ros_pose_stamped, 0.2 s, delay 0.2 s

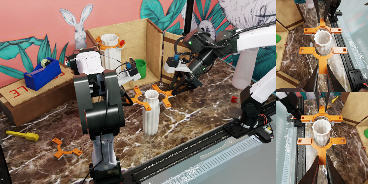R 150 -41 170, 12 70 -70, 98 -18 -1, 20. L 180 129 173, -14 -69 -71, -98 18 2, 20. Camera -474 480 797, 67 -40 -62, -51 -86 0
right_pose: {position: {x: 0.1496, y: -0.0412, z: 0.1695}, orientation: {x: -0.709, y: -0.589, z: -0.293, w: 0.252}}
right_gripper: {position: 0.0196}
left_pose: {position: {x: 0.1803, y: 0.1291, z: 0.1733}, orientation: {x: 0.594, y: -0.709, z: 0.237, w: 0.297}}
left_gripper: {position: 0.0196}

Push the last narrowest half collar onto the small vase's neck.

right_pose: {position: {x: 0.1538, y: -0.0318, z: 0.1674}, orientation: {x: -0.711, y: -0.588, z: -0.295, w: 0.247}}
right_gripper: {position: 0.0078}
left_pose: {position: {x: 0.1793, y: 0.1209, z: 0.1711}, orientation: {x: 0.598, y: -0.707, z: 0.241, w: 0.290}}
left_gripper: {position: 0.0074}
